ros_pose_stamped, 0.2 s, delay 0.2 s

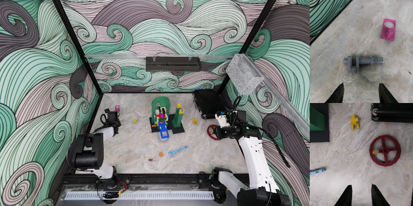R 235 -321 190, 46 6 -88, 14 -99 0, 30. L 381 377 62, 64 36 -68, 48 -88 -2, 51. Camera -126 57 887, 64 0 -76, 0 -100 0
right_pose: {position: {x: 0.2346, y: -0.3212, z: 0.1903}, orientation: {x: -0.968, y: -0.069, z: -0.241, w: 0.016}}
right_gripper: {position: 0.0298}
left_pose: {position: {x: 0.3806, y: 0.3766, z: 0.0617}, orientation: {x: -0.889, y: -0.224, z: -0.384, w: 0.107}}
left_gripper: {position: 0.0515}

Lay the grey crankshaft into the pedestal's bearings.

right_pose: {position: {x: 0.2346, y: -0.3212, z: 0.1903}, orientation: {x: -0.968, y: -0.070, z: -0.241, w: 0.017}}
right_gripper: {position: 0.0307}
left_pose: {position: {x: 0.3781, y: 0.3895, z: 0.0445}, orientation: {x: -0.893, y: -0.239, z: -0.359, w: 0.132}}
left_gripper: {position: 0.0523}
